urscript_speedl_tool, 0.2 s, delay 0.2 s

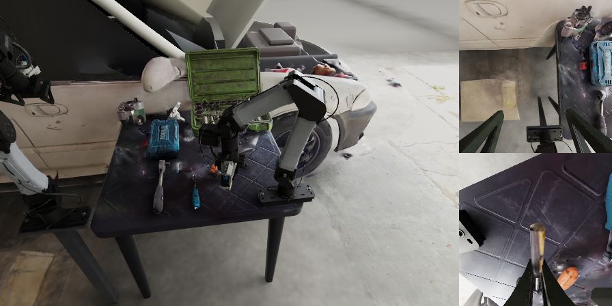R 4 674 674, 2 100 -3, -99 3 16, 13. L -650 420 782, -5 90 43, 99 0 12, 92. Camera 730, 0 64 77, 100 0 0

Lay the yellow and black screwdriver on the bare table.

speedl(in_tool([0.037, 0.012, 0.052, -0.02, -0.04, -0.35]), a=5) # right
rq_move(255) # right
speedl(in_tool([0.000, 0.000, 0.000, 0.00, 0.00, 0.00]), a=5) # left
rq_move(0) # left
